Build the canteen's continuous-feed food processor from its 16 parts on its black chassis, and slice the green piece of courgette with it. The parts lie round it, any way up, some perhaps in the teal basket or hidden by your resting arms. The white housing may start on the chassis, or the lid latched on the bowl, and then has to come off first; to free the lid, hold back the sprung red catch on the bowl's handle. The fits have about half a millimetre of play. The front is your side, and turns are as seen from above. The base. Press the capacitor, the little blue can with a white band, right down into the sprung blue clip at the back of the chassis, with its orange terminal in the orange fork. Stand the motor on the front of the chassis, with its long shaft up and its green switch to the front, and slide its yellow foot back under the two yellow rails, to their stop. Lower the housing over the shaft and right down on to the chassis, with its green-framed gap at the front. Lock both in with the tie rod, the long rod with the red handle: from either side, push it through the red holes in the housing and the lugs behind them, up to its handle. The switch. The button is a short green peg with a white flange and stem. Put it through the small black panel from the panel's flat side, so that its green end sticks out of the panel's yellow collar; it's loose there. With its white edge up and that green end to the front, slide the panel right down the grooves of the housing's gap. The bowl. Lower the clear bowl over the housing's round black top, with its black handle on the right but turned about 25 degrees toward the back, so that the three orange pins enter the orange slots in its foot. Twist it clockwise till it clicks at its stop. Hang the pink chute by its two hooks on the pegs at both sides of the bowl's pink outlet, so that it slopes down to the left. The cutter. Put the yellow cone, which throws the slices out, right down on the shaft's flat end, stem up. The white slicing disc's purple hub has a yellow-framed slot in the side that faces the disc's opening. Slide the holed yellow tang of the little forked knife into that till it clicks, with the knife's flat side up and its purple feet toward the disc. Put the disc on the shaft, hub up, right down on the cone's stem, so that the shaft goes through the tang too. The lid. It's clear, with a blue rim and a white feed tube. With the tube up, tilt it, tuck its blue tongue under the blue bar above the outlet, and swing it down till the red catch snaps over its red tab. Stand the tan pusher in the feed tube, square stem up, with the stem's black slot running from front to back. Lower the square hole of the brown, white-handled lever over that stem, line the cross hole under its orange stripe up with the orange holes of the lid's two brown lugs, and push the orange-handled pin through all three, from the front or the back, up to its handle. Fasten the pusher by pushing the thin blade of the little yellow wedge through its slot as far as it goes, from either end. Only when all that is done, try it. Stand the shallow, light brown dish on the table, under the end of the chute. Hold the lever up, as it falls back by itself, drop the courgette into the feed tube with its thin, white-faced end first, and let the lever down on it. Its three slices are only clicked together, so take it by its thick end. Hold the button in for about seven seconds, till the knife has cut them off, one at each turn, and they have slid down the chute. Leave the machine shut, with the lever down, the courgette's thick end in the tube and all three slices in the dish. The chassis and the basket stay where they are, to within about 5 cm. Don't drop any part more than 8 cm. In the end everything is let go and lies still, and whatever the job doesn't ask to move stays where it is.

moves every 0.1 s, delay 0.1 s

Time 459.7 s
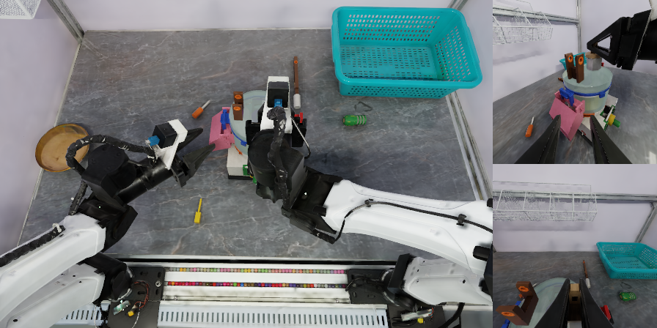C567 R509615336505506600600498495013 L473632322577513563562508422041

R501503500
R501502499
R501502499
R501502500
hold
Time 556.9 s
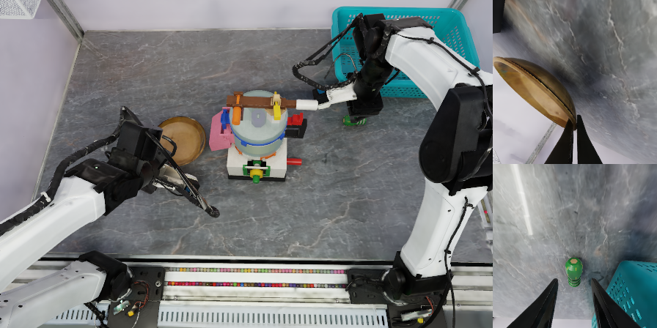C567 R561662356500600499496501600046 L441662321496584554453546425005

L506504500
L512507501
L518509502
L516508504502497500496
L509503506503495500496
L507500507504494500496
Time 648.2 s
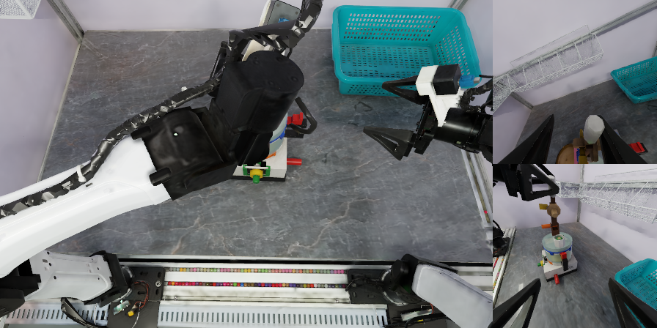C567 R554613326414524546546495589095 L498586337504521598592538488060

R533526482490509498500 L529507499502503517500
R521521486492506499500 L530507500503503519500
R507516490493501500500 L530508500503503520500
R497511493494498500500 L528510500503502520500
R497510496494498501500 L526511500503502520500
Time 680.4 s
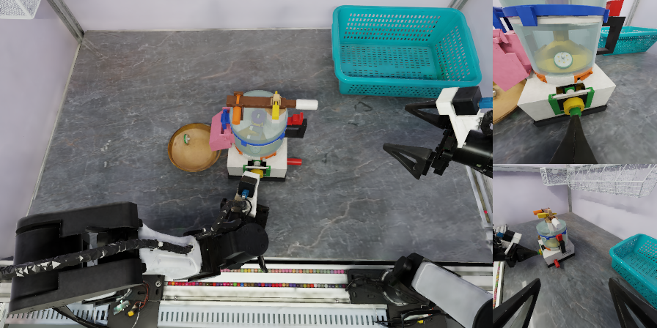C567 R564620321420530552555501583095 L498659308527530592596501472000

L504501499
L504501499
L504501498
L504501498
L504501499
L504501499
L504501498
L504501498
L504501499
L504501499
L504501499
L504501499
L504501498
L504501499
L504501499
L504501499
L504501499
L504501498
L504501499
L504501499
L504501499
L504501499
L504501499
L504501499
L504501499
L504501499
L504501499
L504501499
L504501499
L504501499
L504501499
L504501499
L504501499
L504501499
L504501499
L504501499
L504501499
L504501499
L504500499
L504500499
L504501499
L504501499
L504500499
L504500499
L504501499
L504501499
L504501499
L504500499
L504501499
L504501499
L504501499
L504501499
L504501499
L504501499
L504501499
L504501499
L504500499
L504500499
L504501499
L504501499
L504501499
L504501499
L504500499
L504500499
L504500499
L504501499
L504500499
L504501499
L504500499
L504500499
L504501499
L504501499
L504501499
L504500499
L504500499
L504500499
L504500499
L504501499
L504500499
L504501499
L504500499
L503500499
L503501499
L503500499
L504500499
L504500499
L503501499
L503500499
L503500499
L503500499
L503501499
L503501499
L503500499
L503500499
L503501499
L504500499
L503500499
L503500499
L503501499
L503500499
L504500499
L503500499
L503501499
L504500492
L504500485499502499500
L502501476
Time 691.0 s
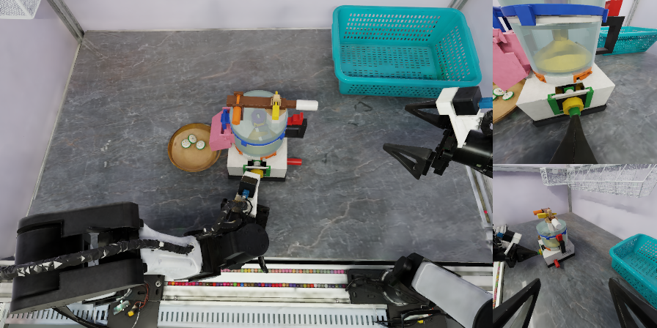C567 R564620321420530552555501583095 L499660308528530591596500471000

L498501469
L480490473496502498500
L464478480492504496500
L448468492493508496540
L443471499495512499540
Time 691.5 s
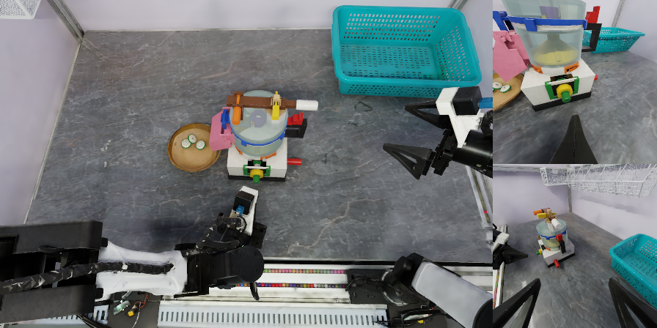C567 R564620321420530552555501583095 L497654298537532587593492463008

L443481504498515507540
L447486504501519513540
L451489503501522518540
L454494500500524523529
L459502494496528526513
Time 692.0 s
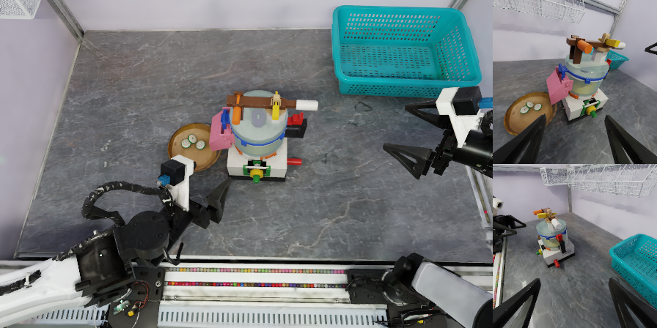C567 R564620321420530552555501583095 L473633305548524584588487454087

L467500489492531526505
L479496479490535519500
L490493469489537512500
L507501466490533505500
L517507469492527502500
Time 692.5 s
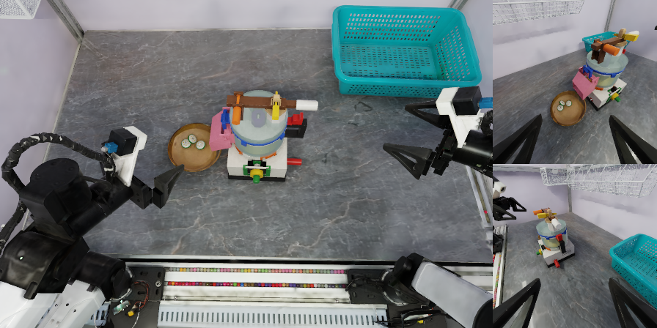C567 R564620321420530552555501583095 L453625310554540574580504440094

L520509474494520500500
L512505483497512499500
L507501489499507499500
L505499492500504499500
L503499494
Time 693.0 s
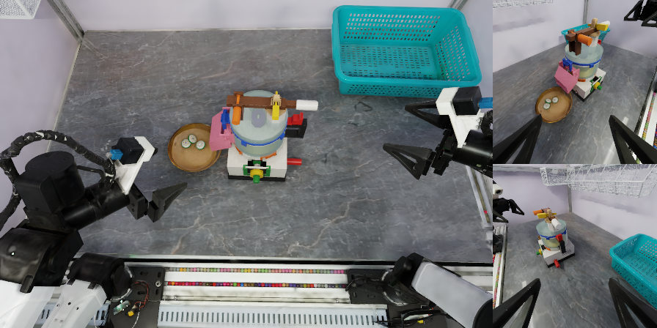C567 R564620321420530552555501583095 L457628304567544560567500426094

L501498497
L501499498
hold
hold
hold
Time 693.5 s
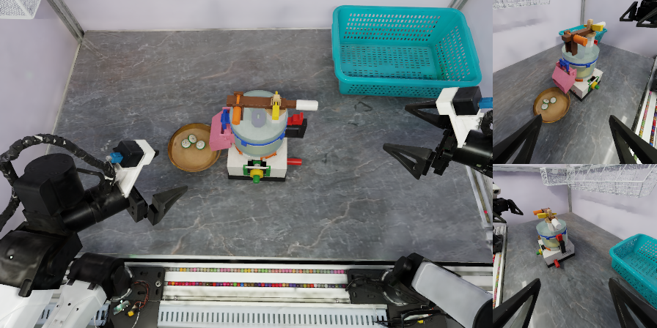C567 R564620321420530552555501583095 L458627302568544559566500425094

hold
hold
hold
L499500502
L499500502
L499500502
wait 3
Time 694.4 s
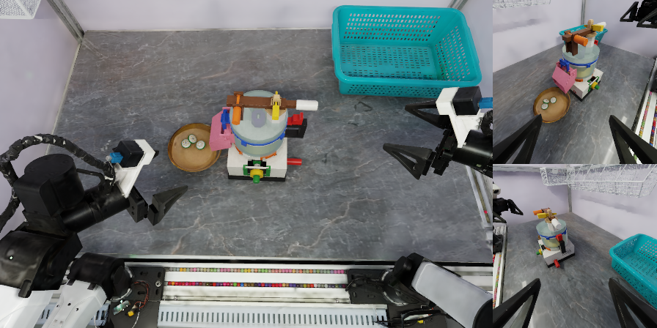C567 R564620321420530552555501583095 L458627303567544559566500425094

hold
hold
hold
hold
hold
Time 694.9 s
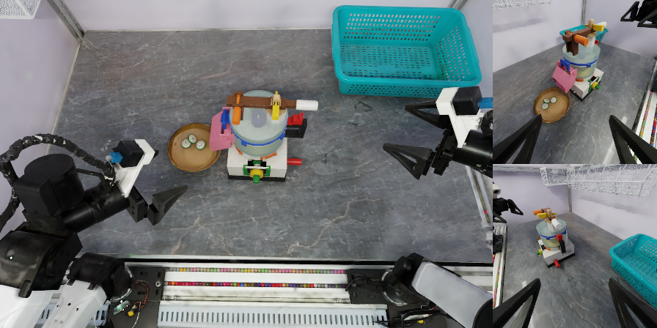C567 R564620321420530552555501583095 L458627303567544560566500425094

hold
hold
hold
hold
hold
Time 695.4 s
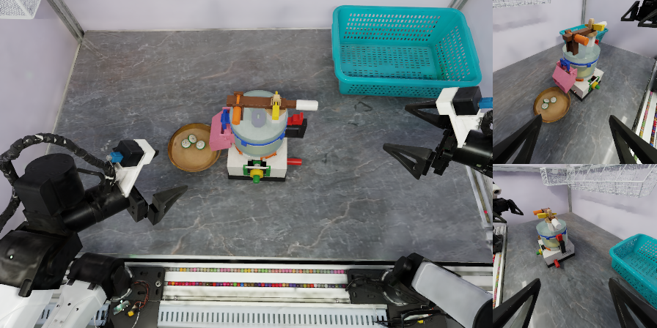C567 R564620321420530552555501583095 L458628303567544559566500425094

hold
hold
hold
hold
hold
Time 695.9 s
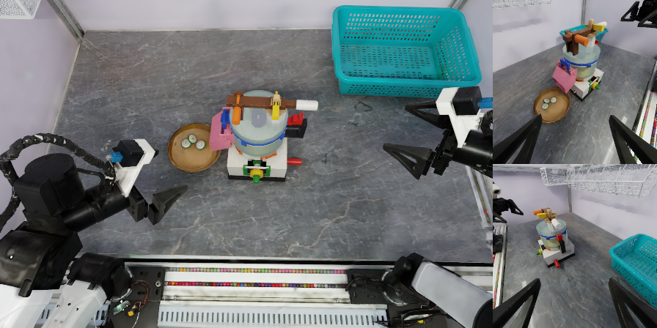C567 R564620321420530552555501583095 L458627303567544560566500425094

done
